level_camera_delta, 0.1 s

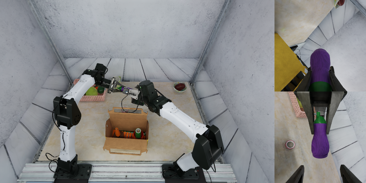R -13 598 517, -47 51 72, 32 -66 67, 62. L -87 613 562, 92 37 -8, 33 -66 68, 30. Camera 875, 0 75 66, 100 -1 0

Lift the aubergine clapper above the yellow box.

R500500500500500500501 L506496497499502497495
